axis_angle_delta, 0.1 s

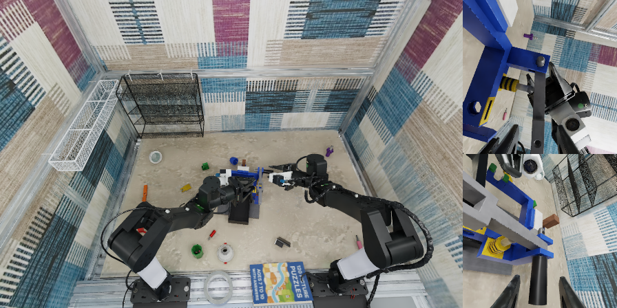R 377 -113 165, 50 80 -34, 70 -13 70, 39. L 315 -29 180, 44 -89 -15, 22 -6 97, 37. Camera -112 48 915, 62 0 -79, -3 -100 -2

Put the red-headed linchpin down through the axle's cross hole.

right position: -0.4 -0.5 0.2; gripper: 3.9
left position: 0.0 0.0 0.0; gripper: 3.8
